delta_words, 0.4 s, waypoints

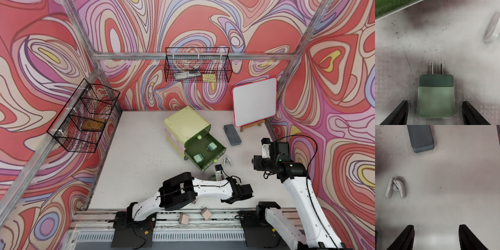R 361 716 359, 1 83 55, 100 1 -3, 50. L 163 858 306, -12 77 62, 98 1 19, 63. Camera 883, 0 77 64, 100 0 0

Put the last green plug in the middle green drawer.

R right 0 tipaway 0 close 1 L right 1 down 5 away 3 tipnear 1 open 1
